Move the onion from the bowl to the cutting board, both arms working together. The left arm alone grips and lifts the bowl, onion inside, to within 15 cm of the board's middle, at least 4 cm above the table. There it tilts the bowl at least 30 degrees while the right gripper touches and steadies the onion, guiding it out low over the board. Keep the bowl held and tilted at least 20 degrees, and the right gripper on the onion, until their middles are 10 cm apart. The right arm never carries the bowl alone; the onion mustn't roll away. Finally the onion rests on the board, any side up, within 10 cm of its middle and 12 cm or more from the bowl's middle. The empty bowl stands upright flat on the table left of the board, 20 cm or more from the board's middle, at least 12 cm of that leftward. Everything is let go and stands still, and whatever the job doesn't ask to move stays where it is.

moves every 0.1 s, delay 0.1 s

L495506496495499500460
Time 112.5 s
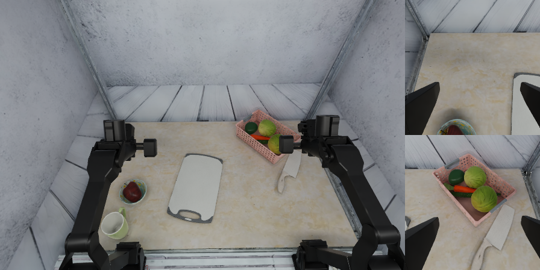C549 R589652376500563577600499501087 L435653371495565575600501506087

L491512493491499500460
L482524486482498499460
L476533481475498498469
L469542474470497494491
L466545472468496490500
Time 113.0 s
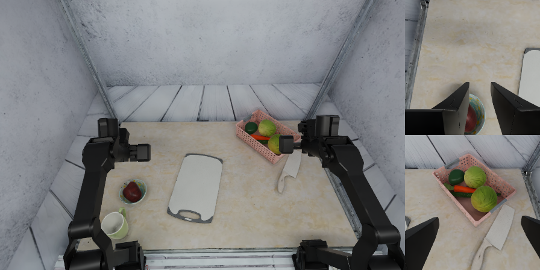C549 R589652376500563577600499501087 L427664364495584554600500509018

L465547471469495484505
L466546471471494480500
L470542474476494479500
L473537478481494479500
L480526484487495484500
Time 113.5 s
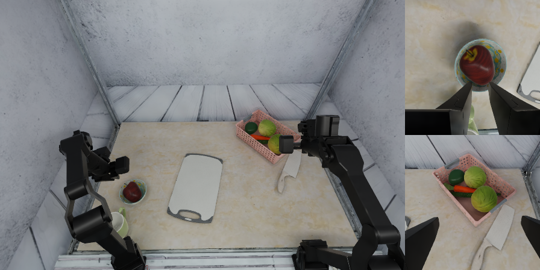C549 R589652376500563577600499501087 L412686349521597509595477523018

L486517489492496489500
L495507496497498495500
L499502499
hold
hold
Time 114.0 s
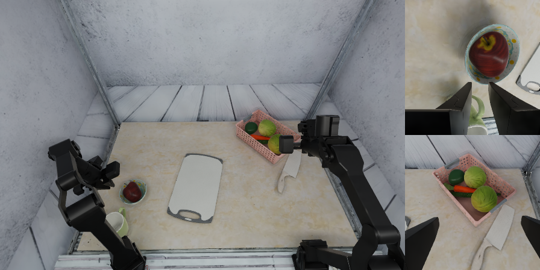C549 R589652376500563577600499501087 L407693345534594501589467530018

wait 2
L497505500
L494510499499498500500
L492519499498496499500
L494525500498496499500
L501530500
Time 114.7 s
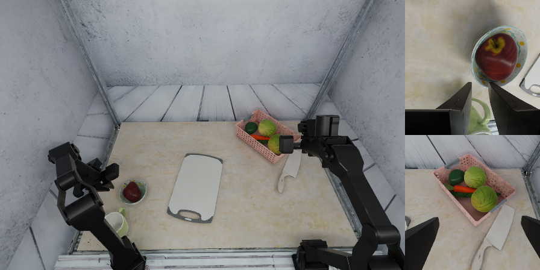C549 R589652376500563577600499501087 L405698345535594501588467533018

L508532501
L511532501
L509530501
L506522500
L504516500
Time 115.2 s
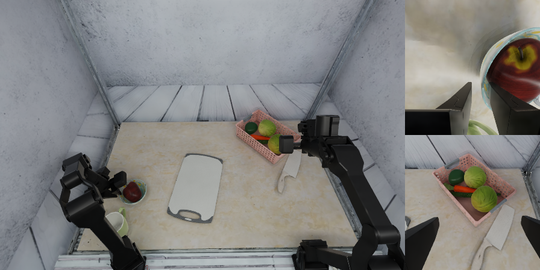C549 R589652376500563577600499501087 L409712345535594501588467534018

L502507500
L501502500
hold
hold
hold
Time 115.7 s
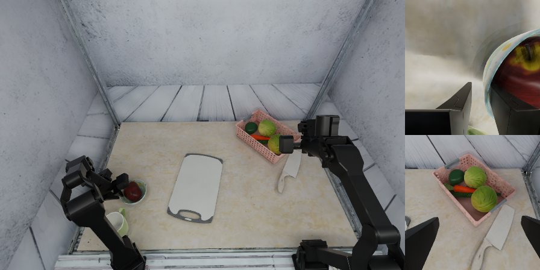C549 R589652376500563577600499501087 L409715345535594501588467534018

R500500500500500500492 L501500500500500500483
R500500500500500500492 L502499501500500500483
L503499501
L503499501
R494503500501498500500 L502496500
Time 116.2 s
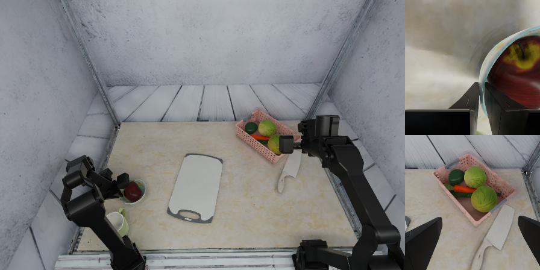C549 R589652376500563577600499501079 L410715345535594501588467534003

R487505500501496501500 L501492500
R474511501502492501500 L505486503
R465514501504489502500 L511481506
R452520502505485503500 L524478513500501500498
R446521502505483503500 L533476519501502500498
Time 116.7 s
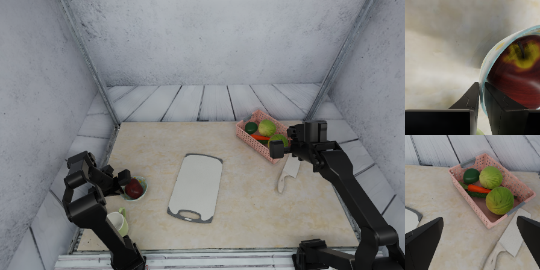C549 R575659376487560579599501516078 L415708348535594501588467534003

R438525502506481504500 L544477524500503500498
R435527502506480504500 L551479527500503500498
R431529501506478504500 L557485530500504500498
R429529501506478504500 L561490531500504500498
R430528501506478505500 L562495531500504502498
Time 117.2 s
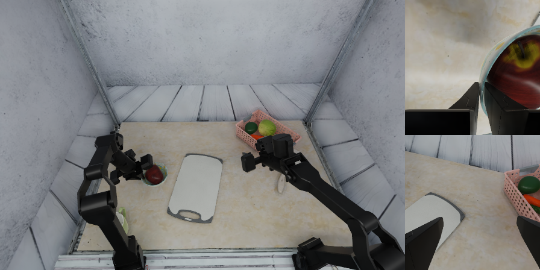C549 R546671377458551575589505546078 L437700360534594498590468529003

R432527502506478505500 L562497532501504503498
R437525501506479505500 L558499530501504503498
R441524501505481504500 L554499528501503503498
R450520500504484503500 L546498524501503504498
R458516501503487503500 L540498521501502504498
